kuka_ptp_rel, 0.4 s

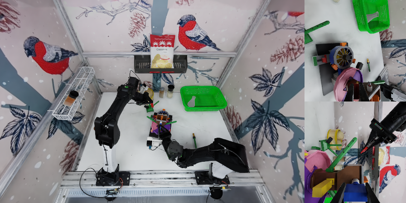R joints 71 93 32 62 52 -91, 250 15 197, 94 33 0, 0 0 100, 29. L joints -15 114 113 -60 42 -18, 425 73 241, 17 -73 -66, -23 -68 70, 7. Camera -127 74 901, 65 -1 -76, -1 -100 1

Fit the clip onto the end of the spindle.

R: GRIP(0.0)
L: PTP_REL {A1 -0.54, A2 0.86, A3 3.35, A4 -2.09, A5 5.29, A6 15.23}
L: GRIP(0.0)
